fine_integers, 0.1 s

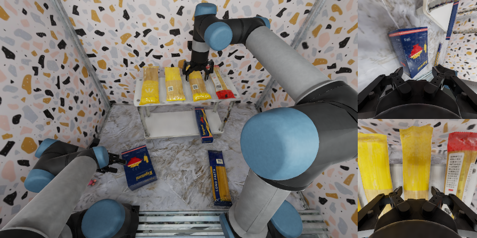R 561 -39 370, 0 0 -100, 9 -100 0, 85. L 208 328 124, 1 -75 -66, 13 -65 75, 85. Camera -56 64 794, 64 -2 -77, -1 -100 2
56087,-3938,36981,-31371,-1463,-21,8477,20830,32785,12447,22864,1536,-598,8474

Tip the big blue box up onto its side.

56049,-3939,36946,-31365,-1470,-17,8490,20858,32801,12464,22865,1534,-594,8490
